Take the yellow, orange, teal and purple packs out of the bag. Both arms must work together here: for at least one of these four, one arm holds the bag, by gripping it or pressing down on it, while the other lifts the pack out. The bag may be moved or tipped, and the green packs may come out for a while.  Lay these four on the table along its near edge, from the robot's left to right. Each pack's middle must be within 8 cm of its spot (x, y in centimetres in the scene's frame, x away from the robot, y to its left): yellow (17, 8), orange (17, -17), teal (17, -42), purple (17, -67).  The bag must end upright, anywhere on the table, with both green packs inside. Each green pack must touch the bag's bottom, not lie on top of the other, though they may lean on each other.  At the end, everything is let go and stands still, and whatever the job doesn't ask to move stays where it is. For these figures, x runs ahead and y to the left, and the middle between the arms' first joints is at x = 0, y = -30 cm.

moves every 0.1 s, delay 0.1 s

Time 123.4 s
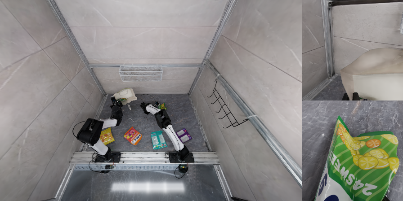C551 R520726397569556545555499417059 L409668389456492590590496543003

R500499500501500500490
R500499500500500500490
R500499501500500500495
R500499501500500500495
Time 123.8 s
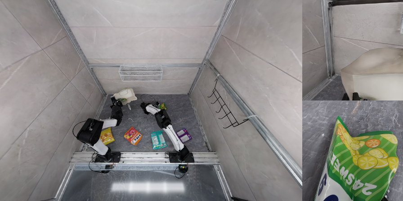C551 R520726397569556545555499417056 L409668389456492590590496543003

R504485493500500500495
R507470486500500500505
R510457479
R509450479
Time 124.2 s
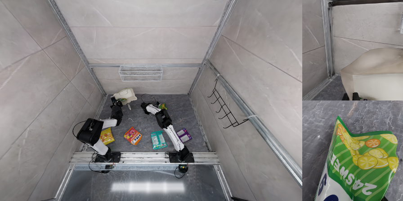C551 R522722394569557545556498417056 L409668389456492590590496543003

R509452476
R510458474
R507477480499501497500
R503491487498500497500
